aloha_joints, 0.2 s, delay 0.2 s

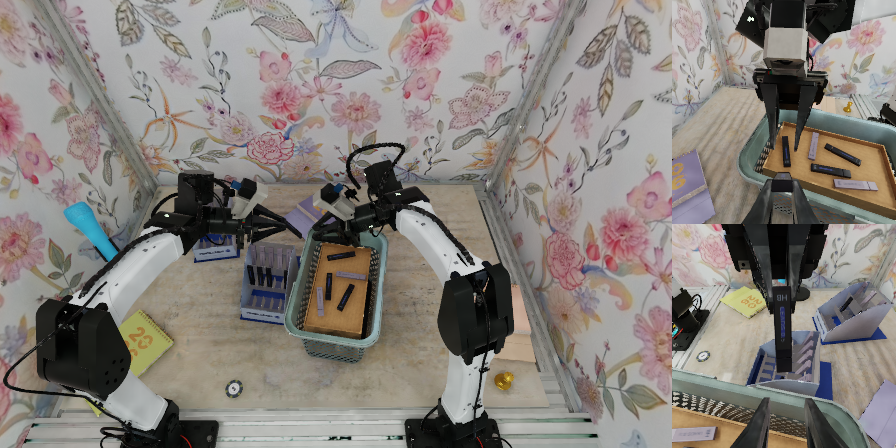R joints 20 109 98 -45 -62 -50, 368 -17 251, -4 92 -39, 100 3 -4, 24. L joints -13 95 80 -21 67 31, 362 62 288, 10 -97 -23, -99 -11 5, 13. Camera -123 -61 884, 63 0 -78, 0 -100 -1
[-0.220, 1.654, 1.392, -0.372, 1.171, 0.545, 0.14, 0.344, 1.894, 1.710, -0.783, -1.078, -0.865, 0.26]

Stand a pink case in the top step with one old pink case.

[-0.354, 1.603, 1.537, -0.712, 0.603, 0.218, 0.08, 0.429, 1.892, 1.842, -1.130, -0.647, -0.867, 0.26]
